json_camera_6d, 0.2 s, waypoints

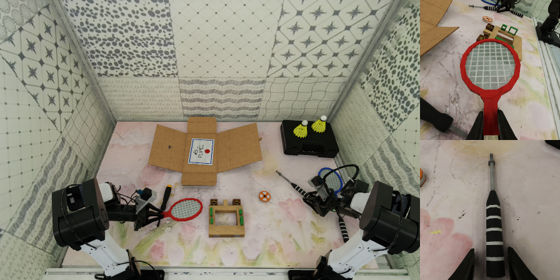R 409 239 927, -48 0 88, 77 -48 42, 37. L -183 276 824, 90 18 40, 25 52 -82, 16. Camera 882, 0 -64 -77
{"right": {"position": [0.409, 0.239, 0.927], "rotation": [-0.418, -0.878, -0.233, 0.769, -0.479, 0.423], "gripper": 0.037}, "left": {"position": [-0.183, 0.276, 0.824], "rotation": [0.355, -0.833, -0.424, 0.252, 0.522, -0.815], "gripper": 0.016}}

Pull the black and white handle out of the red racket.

{"right": {"position": [0.418, 0.226, 0.902], "rotation": [-0.426, -0.867, -0.257, 0.767, -0.497, 0.406], "gripper": 0.038}, "left": {"position": [-0.183, 0.276, 0.824], "rotation": [0.369, -0.827, -0.425, 0.253, 0.529, -0.810], "gripper": 0.000}}
